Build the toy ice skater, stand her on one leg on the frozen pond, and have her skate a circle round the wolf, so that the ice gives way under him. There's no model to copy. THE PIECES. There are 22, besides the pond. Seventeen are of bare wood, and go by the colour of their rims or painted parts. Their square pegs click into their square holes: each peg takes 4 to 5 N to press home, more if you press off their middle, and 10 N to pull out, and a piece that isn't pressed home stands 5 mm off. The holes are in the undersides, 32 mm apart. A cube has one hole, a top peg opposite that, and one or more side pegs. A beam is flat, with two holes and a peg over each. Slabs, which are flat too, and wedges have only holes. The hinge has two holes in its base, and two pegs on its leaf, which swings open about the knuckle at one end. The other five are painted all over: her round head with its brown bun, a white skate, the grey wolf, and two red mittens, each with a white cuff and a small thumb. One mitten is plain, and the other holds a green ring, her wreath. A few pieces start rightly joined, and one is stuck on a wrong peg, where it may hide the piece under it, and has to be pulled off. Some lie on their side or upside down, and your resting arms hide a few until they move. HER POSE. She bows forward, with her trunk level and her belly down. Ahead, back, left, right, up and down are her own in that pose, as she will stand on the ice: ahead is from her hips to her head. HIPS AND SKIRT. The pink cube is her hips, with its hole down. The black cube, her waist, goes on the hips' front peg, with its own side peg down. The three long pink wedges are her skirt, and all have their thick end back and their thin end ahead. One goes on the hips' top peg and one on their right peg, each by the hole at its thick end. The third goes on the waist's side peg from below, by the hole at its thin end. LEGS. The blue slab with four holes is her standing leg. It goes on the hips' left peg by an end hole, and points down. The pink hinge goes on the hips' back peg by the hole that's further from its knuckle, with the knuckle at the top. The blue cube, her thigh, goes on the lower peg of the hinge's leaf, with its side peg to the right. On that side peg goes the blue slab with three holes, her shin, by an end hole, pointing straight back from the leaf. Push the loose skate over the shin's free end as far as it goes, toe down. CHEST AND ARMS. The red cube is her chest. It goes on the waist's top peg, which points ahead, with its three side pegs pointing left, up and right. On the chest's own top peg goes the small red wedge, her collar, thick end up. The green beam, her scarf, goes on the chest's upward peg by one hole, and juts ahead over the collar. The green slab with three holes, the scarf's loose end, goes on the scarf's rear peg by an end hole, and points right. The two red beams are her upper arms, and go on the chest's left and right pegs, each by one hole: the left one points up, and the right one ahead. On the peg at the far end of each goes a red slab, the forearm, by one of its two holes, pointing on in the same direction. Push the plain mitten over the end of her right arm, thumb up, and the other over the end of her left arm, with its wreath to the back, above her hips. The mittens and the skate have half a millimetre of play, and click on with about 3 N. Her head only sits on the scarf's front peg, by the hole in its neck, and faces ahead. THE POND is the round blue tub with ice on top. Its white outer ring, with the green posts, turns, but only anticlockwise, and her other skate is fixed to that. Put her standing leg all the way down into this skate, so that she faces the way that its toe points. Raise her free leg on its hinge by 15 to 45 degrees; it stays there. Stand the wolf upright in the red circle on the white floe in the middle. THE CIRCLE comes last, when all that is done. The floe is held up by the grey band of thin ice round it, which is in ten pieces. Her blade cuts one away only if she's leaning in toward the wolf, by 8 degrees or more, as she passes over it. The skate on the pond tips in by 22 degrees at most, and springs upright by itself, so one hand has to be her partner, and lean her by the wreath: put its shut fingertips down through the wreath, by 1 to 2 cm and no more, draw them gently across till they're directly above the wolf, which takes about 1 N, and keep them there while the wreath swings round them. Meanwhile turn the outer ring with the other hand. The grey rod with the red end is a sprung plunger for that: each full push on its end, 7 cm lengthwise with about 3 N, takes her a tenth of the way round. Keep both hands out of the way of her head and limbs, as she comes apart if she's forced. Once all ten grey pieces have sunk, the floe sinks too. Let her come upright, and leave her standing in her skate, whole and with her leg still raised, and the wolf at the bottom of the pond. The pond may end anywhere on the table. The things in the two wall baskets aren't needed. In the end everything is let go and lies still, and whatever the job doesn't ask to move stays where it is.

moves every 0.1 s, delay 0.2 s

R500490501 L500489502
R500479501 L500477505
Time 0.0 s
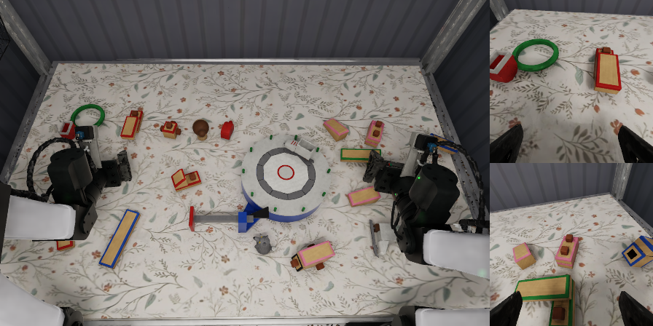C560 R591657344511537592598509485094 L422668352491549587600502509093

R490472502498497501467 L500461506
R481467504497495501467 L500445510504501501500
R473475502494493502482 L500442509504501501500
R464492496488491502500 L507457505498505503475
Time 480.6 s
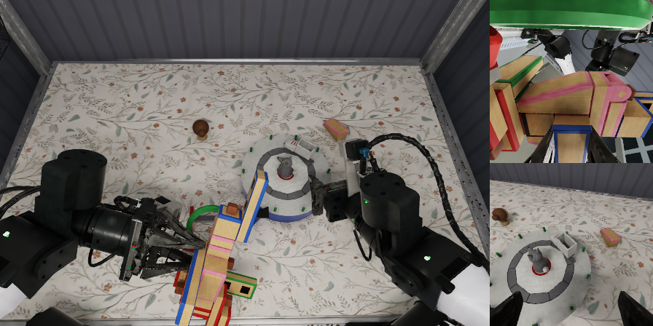C560 R550641324482553583596493525092 L490615277596520479528428564031

R518521498488489475500 L502500507
R519520496487488476500 L502499505
R519521495486487476500 L501498503
R519520493485486477500 L501497502
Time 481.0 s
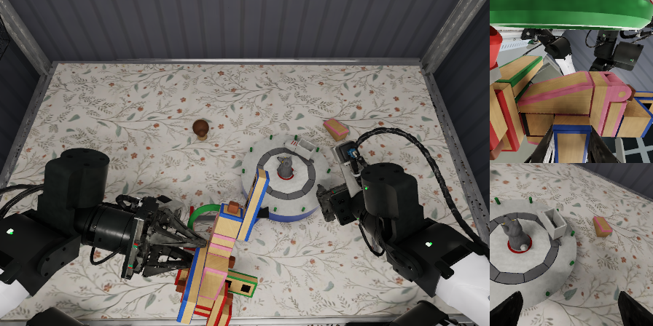C560 R557646323489564576590473535092 L490616278596520479529428564031

R520520491484485478500 L501498503
R520520488483484480500 L501498502
R520520487482484480500 L500498503
R519519484481483482500 L500498503
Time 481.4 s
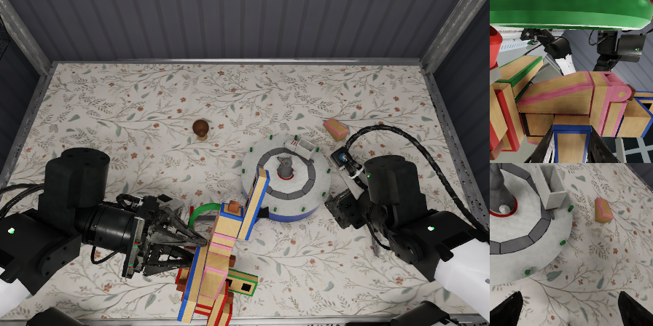C560 R563652322496575566577460550092 L491616278596520479528428563031

R519519483480482483500 L500498502
R519518480479481485500 L501498502
R518518478478481486500 L501498502
R517517475477480487500 L500498502
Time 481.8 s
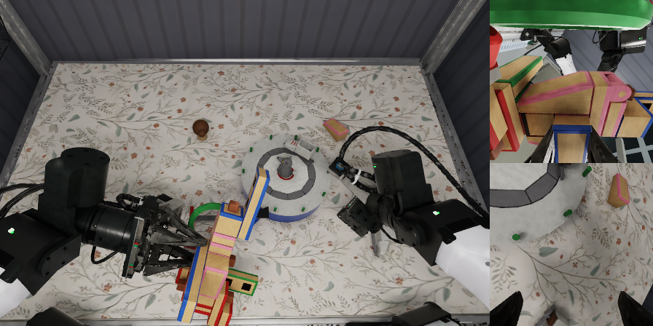C560 R570656319502585553561457566092 L491616278596520479528428563031

R517516474477479489500 L500498502
R517514472476479491500 L500498502
R516513469475479493500 L501498502
R513511468475478495500 L501498502
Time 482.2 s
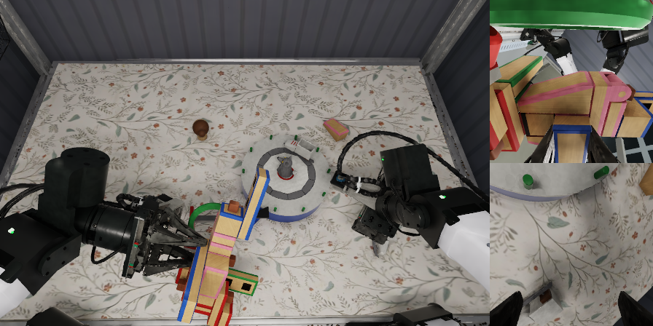C560 R575660314505592538543464583092 L491616278596520479528428563031

R511510467476479497500 L501498502
R508509470479483499500 L500498502
R505507472481485501500 L500498503
R503505474482488502500 L500498502
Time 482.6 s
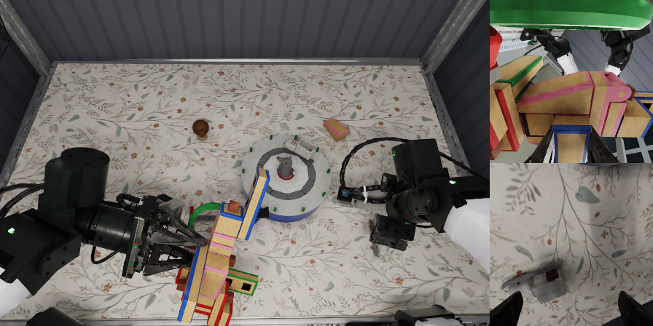C560 R580662309505597523525476594092 L491616279596519479528428563031

R503504476483489502500 L500498502
R503504476484491502500 L501498502
R501504478485493503500 L501498502
R501503478485493503500 L501498502
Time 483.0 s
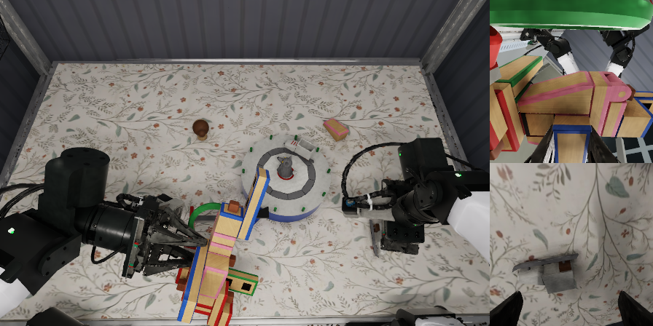C560 R582662305504599515514485598092 L491616279596519479528428563031

R501502478485493504500 L500498502
R501502478486494504500 L500498502
R499502480488496503500 L500498502
R498502482489498503500 L500498502
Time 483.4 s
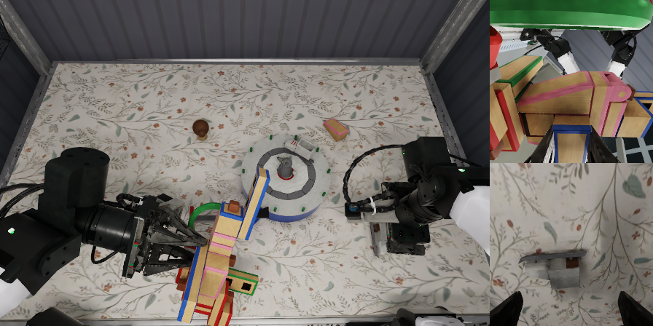C560 R583662304503599510507490599092 L491616279596519479528427563031

R497502484490500503500 L500498502
R497502485490500503500 L500498502
R497502485491501503500 L501498501
R497502485491501503500 L501499501
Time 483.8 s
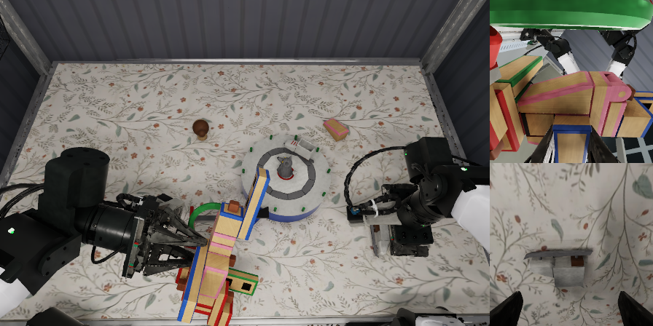C560 R583662303502600508505492600092 L491616279596519479528427563031

R497502485491501503500 L501498502
R497502485491501503500 L500498502
R498502485491501503500 L500499502
R498502485491501503500 L500498502
R497502485491501503500 L500498502
R498502485491501503500 L500499502
R498502485491501503500 L501498502
R498502485491501503500 L501499501
R498502485491501503500 L501498501
R498502485491501503500 L500498502
R498502487492501502500 L500499502
R498501490494500502500 L500498502
R498500493496500501500 L500498502
R499500495497500501500 L500498502
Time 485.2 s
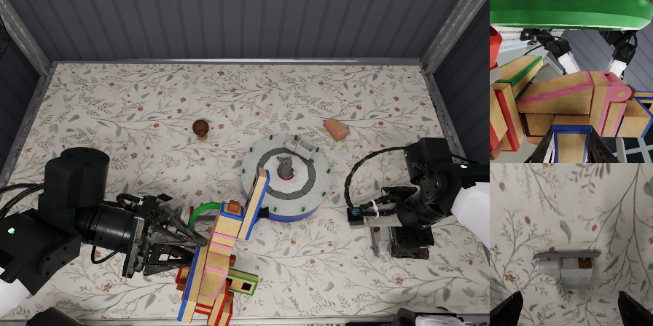C560 R582663301500600503506497600092 L491616279596519479528427563031

R500500496 L500499502
R500500496 L501498501
R500500496 L501498501
R500500496 L501498501
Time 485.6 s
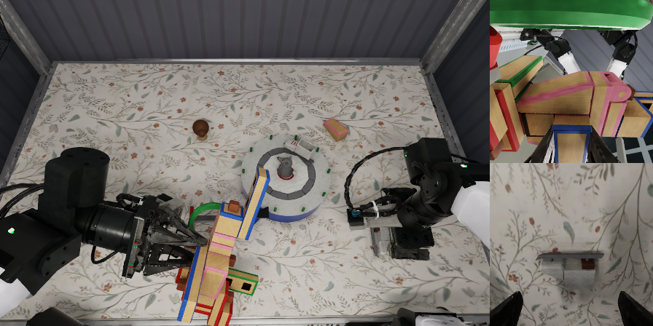C560 R582663300500600502506498600092 L491616279596519479528427563031

R500500496 L500498502
R500509496 L500498502
R500517496 L500499502
R500517496 L500498502
R500521495 L500498502
R500519496 L500499502
R500520496 L501498501
R500515496 L501498501
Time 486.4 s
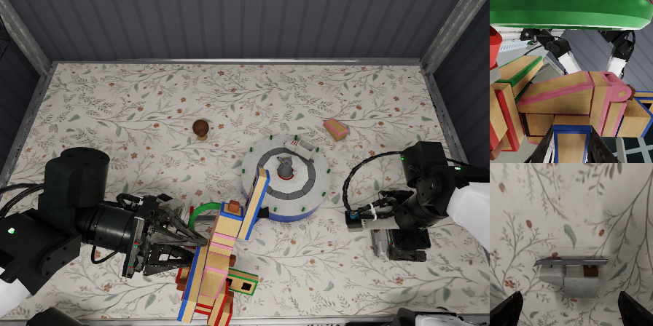C560 R582667300500600501506499600092 L491616279596519479528427563031

R500514497 L501498501
R500513497 L500498502
R500515495 L500498502
R500515494 L500499502
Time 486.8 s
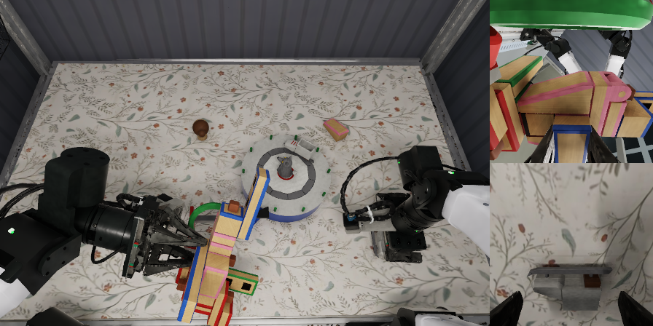C560 R582670301500600502505498600092 L491616279596519479528427563031

R500515494 L500499502
R500513495 L500499502
R500510495 L500498502
R500507495 L501498501
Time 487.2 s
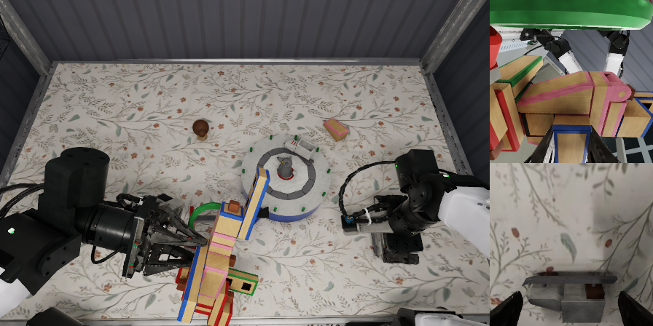C560 R582673300500600502505498600092 L491616279596519479528427563031

R500506494
R500506493 L501499502
R500506492 L500499502
R500506492 L500498502
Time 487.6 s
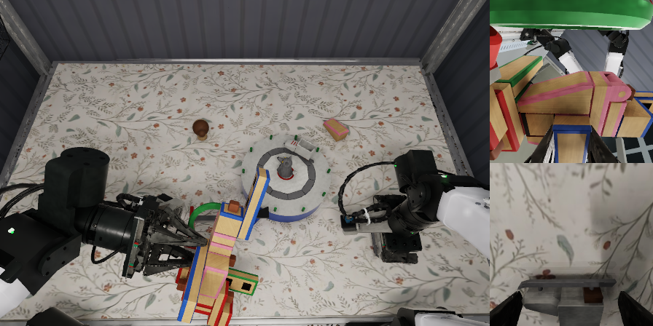C560 R582673301500600503505497600092 L491616279596519479528427563031

R500505493 L500498502
R500504495 L500499502
R500504495 L500498502
R500503496 L501498501
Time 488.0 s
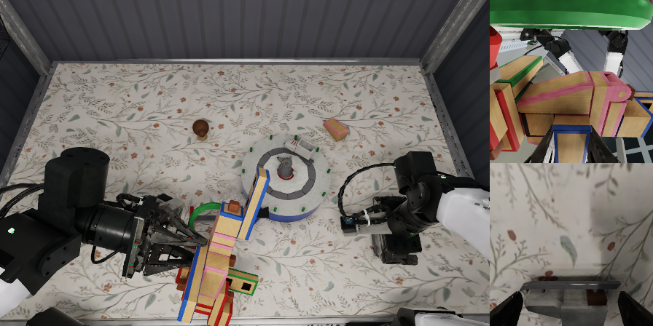C560 R582674300500600502506498600093 L491616279596519479528427563031

R500502497 L501499501
L501499501
L500499502
L500499502
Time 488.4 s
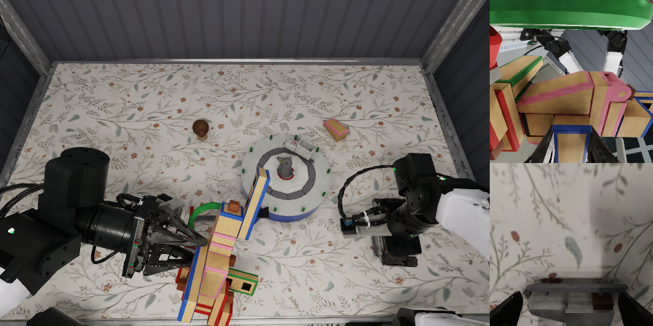C560 R582675299500600500506500600093 L491616279596519480528427563031

L500499502
L500499502
L500499502
L500499502
L501499501
hold
L501499501
L500499502
L500499502
L500499502
L500499502
R500500500500501499460 L500499502
R500500500500501499460
R500500500500501500460
R500500500500500500460
R500500500500500499460
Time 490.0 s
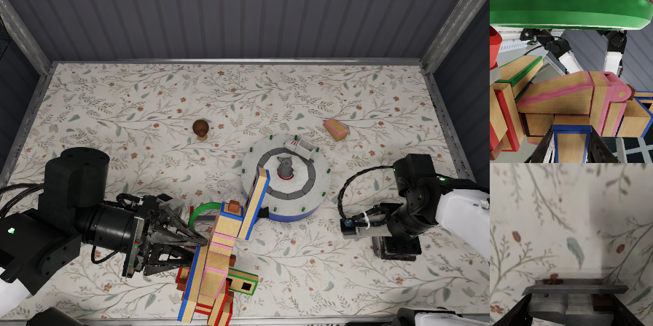C560 R582675299500600500506500600068 L491616279596519479528427563031

R500500501500500499460
R500488502 L501498500
R500476502 L500498500
R496461509504505501490 L500498501
R492449517509509503490 L500498501
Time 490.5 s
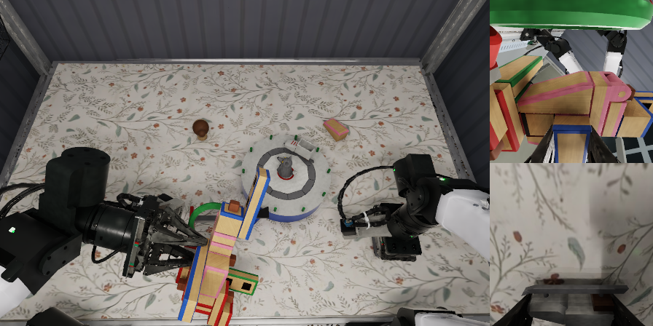C560 R582674298500600499506501600068 L491616279596520479528428563031

R486457522512514507490 L500498501
R480469524512517510490
R476480526512519513490
R473481533515520515490
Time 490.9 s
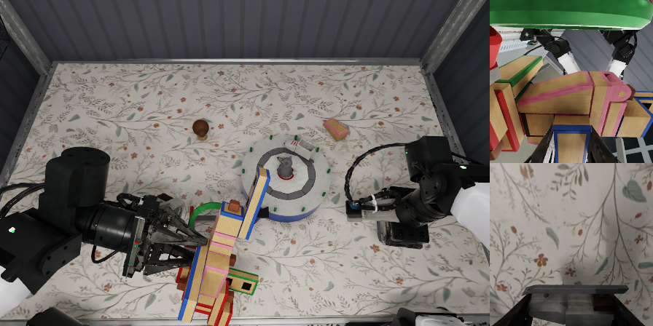C560 R580662305496599511515490598068 L491616279596519479528427563031

R472476540518520516490
R470472544520520518490
R469469544520520520490
R468466544520520521490
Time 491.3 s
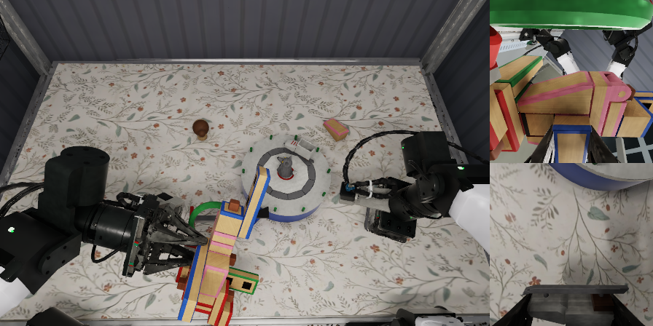C560 R574660311487597521534484593068 L491615279596519480528427562031

R466462543519519523490
R465459542518517525490
R464456540518516527490
R464452539518515528490
